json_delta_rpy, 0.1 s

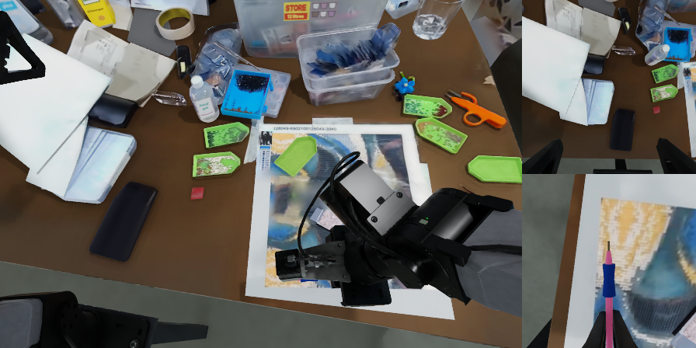R 144 -64 25, -9 29 -95, 98 21 -2, 8. L 275 356 294, 44 0 -90, 1 -100 0, 92. Camera 60 -5 540, 42 14 -90, 16 -98 -8

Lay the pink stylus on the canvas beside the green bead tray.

{"right": {"position": {"x": 2.2, "y": 2.7, "z": 8.1}, "rotation": {"roll": 0.8, "pitch": -0.7, "yaw": 0.1}, "grip": 0.00}}
